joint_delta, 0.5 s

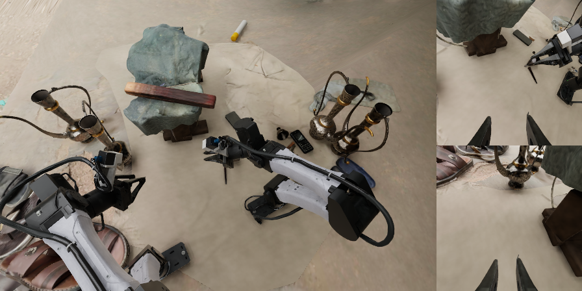R joints 11 51 21 -7 -39 -33, 231 -73 134, 48 75 -46, 87 -48 12, 18. L joints 19 63 61 -78 55 55, 212 157 245, 36 -74 -57, -74 -60 31, 36. Camera -78 51 823, 42 -23 -88, -48 -88 0

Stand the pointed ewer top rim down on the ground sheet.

R581615728121791357545 L500500500500500500499
